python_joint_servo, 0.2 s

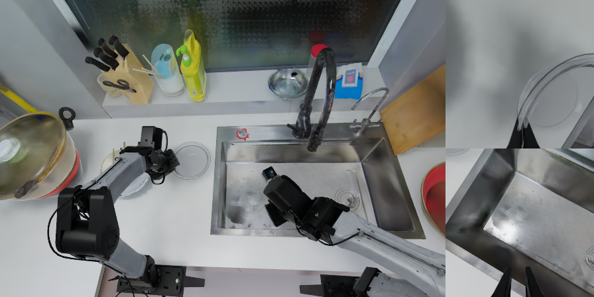R joints 52 78 51 -35 10 19, 226 -71 331, 43 27 -86, 50 -86 -1, 17. L joints -1 99 61 -34 5 -34, 365 290 263, 30 -8 -95, 49 -84 23, 3. Camera -1 0 1068, 48 12 -87, 6 -99 -10
right.servo_j([0.907, 1.358, 0.897, -0.603, 0.182, 0.331])
right.gripper.move(0.017)
left.servo_j([-0.018, 1.729, 1.060, -0.593, 0.080, -0.589])
left.gripper.move(0.003)

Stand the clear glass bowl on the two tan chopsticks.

left.servo_j([0.006, 1.618, 1.198, -0.825, 0.036, -0.700])
left.gripper.move(0.000)
